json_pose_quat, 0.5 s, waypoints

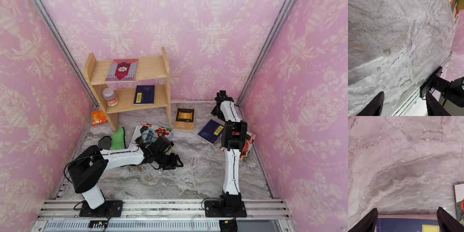R 554 -384 47, 27 -23 -93, -66 -75 -1, 77. L 193 -73 69, -8 -70 -71, -7 -71 70, 59. Camera -123 -57 885, 64 0 -77, 0 -100 0
{"right": {"position": [0.554, -0.384, 0.047], "rotation": [0.061, 0.920, -0.346, 0.172], "gripper": 0.077}, "left": {"position": [0.193, -0.073, 0.069], "rotation": [0.380, 0.924, -0.047, -0.024], "gripper": 0.059}}

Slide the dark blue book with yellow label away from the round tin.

{"right": {"position": [0.545, -0.385, 0.039], "rotation": [0.068, 0.923, -0.346, 0.155]}, "left": {"rotation": [0.380, 0.923, -0.047, -0.024], "gripper": 0.060}}
